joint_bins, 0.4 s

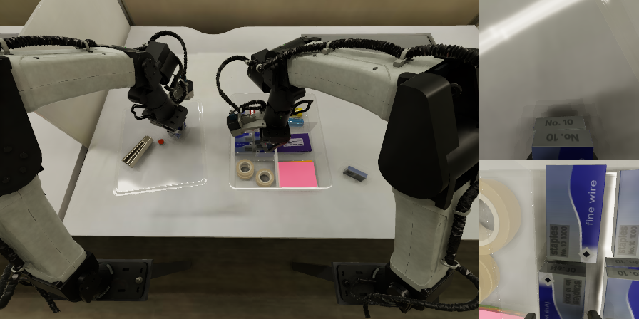R joints 32 129 102 -70 -11 -60, 327 -67 45, -19 11 -98, 98 3 -19, 33. L joints -16 119 83 -49 2 9, 389 194 30, 9 -6 -99, -43 -90 1, 29. Camera 51 1 548, 42 1 -91, 1 -100 -1

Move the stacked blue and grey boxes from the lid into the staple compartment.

124 112 146 98 130 132 126 123 120 148 100 128 138 37
